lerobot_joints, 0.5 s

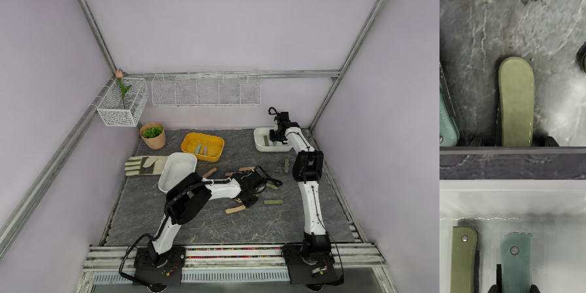R joints 2 154 143 -49 2 3, 629 -291 43, 50 -2 -87, -3 -100 1, 23. L joints -58 119 78 -26 -1 1, 248 -90 14, 20 -33 -92, -85 -52 0, 45. Camera -124 70 875, 64 -1 -77, -2 -100 1
{"right_j1.pos": 1.6, "right_j2.pos": 153.6, "right_j3.pos": 142.7, "right_j4.pos": -49.3, "right_j5.pos": 2.1, "right_j6.pos": 2.5, "right_grip.pos": 24, "left_j1.pos": -57.9, "left_j2.pos": 119.1, "left_j3.pos": 78.0, "left_j4.pos": -25.6, "left_j5.pos": -0.6, "left_j6.pos": 0.9, "left_grip.pos": 48}

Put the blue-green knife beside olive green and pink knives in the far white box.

{"right_j1.pos": 2.0, "right_j2.pos": 153.6, "right_j3.pos": 138.3, "right_j4.pos": -44.5, "right_j5.pos": 1.9, "right_j6.pos": 2.6, "right_grip.pos": 0, "left_j1.pos": -57.9, "left_j2.pos": 120.6, "left_j3.pos": 79.4, "left_j4.pos": -23.7, "left_j5.pos": -0.7, "left_j6.pos": 1.0, "left_grip.pos": 49}
